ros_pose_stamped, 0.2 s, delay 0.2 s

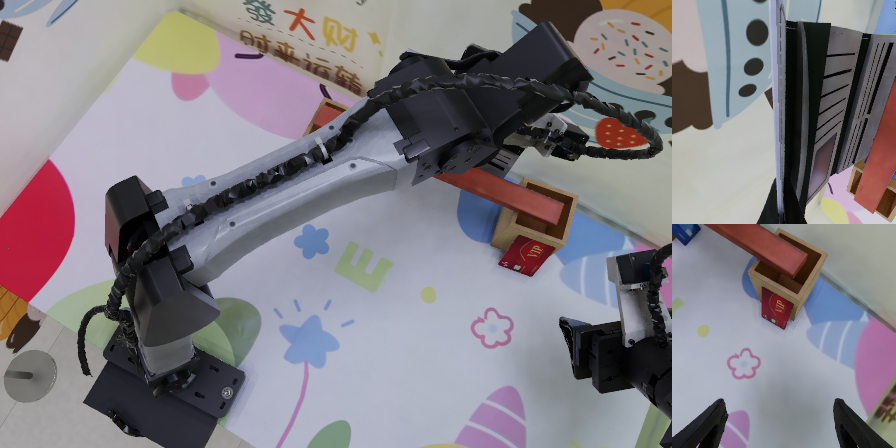R 273 -237 173, 47 32 -82, 58 -81 1, 76. L 434 3 278, 74 5 -67, -67 4 -74, 3. Camera 55 1 811, 28 14 -95, 44 -90 0
right_pose: {position: {x: 0.2726, y: -0.2371, z: 0.1726}, orientation: {x: -0.909, y: -0.292, z: -0.286, w: 0.085}}
right_gripper: {position: 0.0765}
left_pose: {position: {x: 0.4343, y: 0.0034, z: 0.2775}, orientation: {x: -0.641, y: 0.652, z: -0.263, w: 0.307}}
left_gripper: {position: 0.0027}

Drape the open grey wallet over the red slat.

right_pose: {position: {x: 0.2723, y: -0.2372, z: 0.1723}, orientation: {x: -0.909, y: -0.292, z: -0.285, w: 0.085}}
left_pose: {position: {x: 0.3807, y: -0.0027, z: 0.2965}, orientation: {x: -0.626, y: 0.614, z: -0.339, w: 0.341}}
left_gripper: {position: 0.0000}
